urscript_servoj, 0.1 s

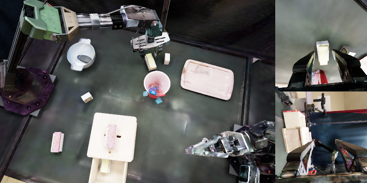R joints -19 -35 77 -62 -61 -50, -72 -185 225, -50 87 -1, 0 1 100, 58. L joints 33 42 -27 0 75 -87, 286 14 35, -2 -3 -100, 51 -86 2, 43. Camera -116 -45 723, 32 9 -94, 27 -96 0
servoj([-0.3387, -0.6122, 1.3422, -1.0851, -1.0614, -0.8656]) # right
rq_move(12) # right
servoj([0.5696, 0.7258, -0.4674, -0.0075, 1.3038, -1.5145]) # left
rq_move(75) # left

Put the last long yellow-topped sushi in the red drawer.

rq_move(15) # right
servoj([0.5646, 0.7261, -0.4677, -0.0067, 1.3058, -1.5130]) # left
rq_move(71) # left
